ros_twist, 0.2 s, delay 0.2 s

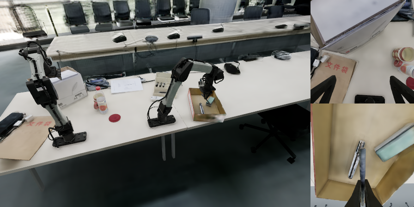R 57 -676 111, 0 -2 -100, 2 -100 2, 7. L 276 361 310, 45 2 -89, 3 -100 -1, 94. Camera -793 -48 849, 75 -20 -63, -26 -96 0

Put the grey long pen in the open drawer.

right_twist: {linear: {x: 0.201, y: 0.177, z: -0.018}, angular: {x: -0.15, y: -0.06, z: 0.85}}
right_gripper: {position: 0.000}
left_twist: {linear: {x: 0.000, y: 0.000, z: 0.000}, angular: {x: 0.00, y: 0.00, z: 0.00}}
left_gripper: {position: 0.094}
